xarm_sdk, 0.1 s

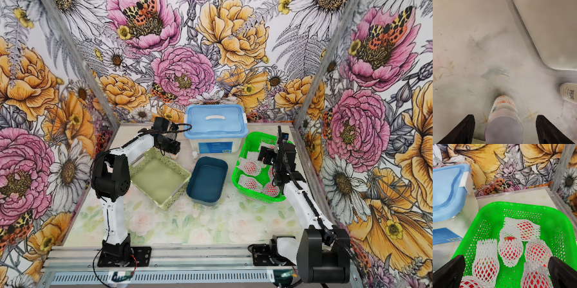R 385 -313 205, 89 -4 -45, -11 -99 -13, 92. L 497 170 81, 44 -19 -88, -40 -92 1, 68. Camera -142 -55 879, 64 -1 -77, -1 -100 1
right.set_servo_cartesian([384.6, -313.4, 204.8, -163.8, -62.3, -20.9])
right.set_gripper_position(850)
left.set_servo_cartesian([496.8, 170.3, 81.5, 179.6, -28.5, -23.1])
left.set_gripper_position(627)

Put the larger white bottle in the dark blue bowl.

right.set_servo_cartesian([384.6, -313.4, 204.9, -163.8, -62.3, -20.9])
left.set_servo_cartesian([496.7, 170.3, 81.2, 179.6, -28.5, -23.1])
left.set_gripper_position(585)
